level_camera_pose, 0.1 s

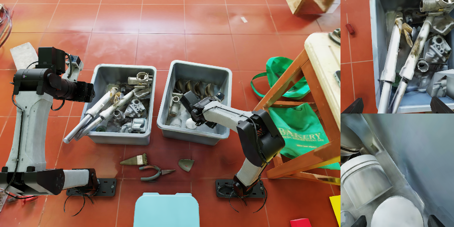R 198 839 442, 45 78 44, 72 -2 -70, 69. L -317 617 410, 4 90 44, 99 0 -10, 77. Camera 903, 1 88 47, 100 -1 0
R550710361545578544572498430069 L421654352504590544599500490077

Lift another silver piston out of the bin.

R549699360541581543572500430070 L428656354504589546600500491076
